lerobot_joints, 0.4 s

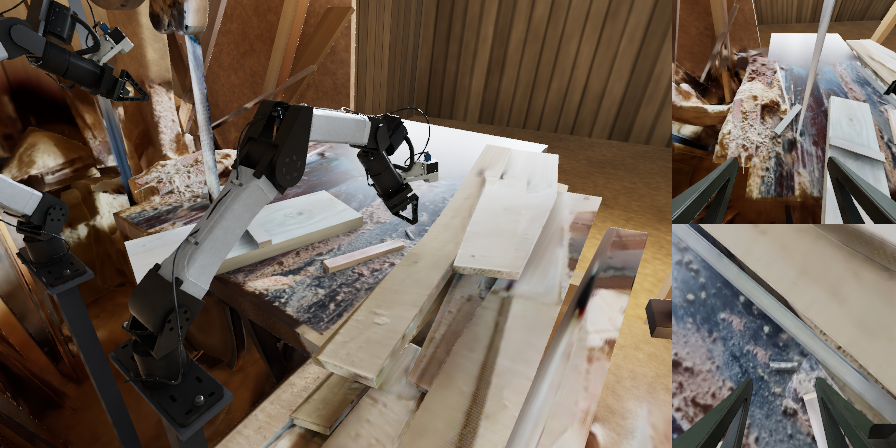R joints 0 145 130 -49 20 34, 590 -291 64, 41 -34 -84, -63 -78 1, 67. L joints 18 51 64 -48 16 10, 272 268 317, 85 -2 -53, -2 -100 1, 92. Camera -148 -677 485, 68 56 -48, 63 -77 0
{"right_j1.pos": -0.3, "right_j2.pos": 145.1, "right_j3.pos": 129.9, "right_j4.pos": -49.0, "right_j5.pos": 19.7, "right_j6.pos": 33.6, "right_grip.pos": 72, "left_j1.pos": 18.0, "left_j2.pos": 50.6, "left_j3.pos": 64.4, "left_j4.pos": -47.7, "left_j5.pos": 16.0, "left_j6.pos": 9.8, "left_grip.pos": 100}

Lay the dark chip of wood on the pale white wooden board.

{"right_j1.pos": -0.3, "right_j2.pos": 148.8, "right_j3.pos": 131.1, "right_j4.pos": -47.7, "right_j5.pos": 20.5, "right_j6.pos": 36.5, "right_grip.pos": 73, "left_j1.pos": 18.0, "left_j2.pos": 50.6, "left_j3.pos": 64.4, "left_j4.pos": -47.7, "left_j5.pos": 16.0, "left_j6.pos": 9.8, "left_grip.pos": 100}
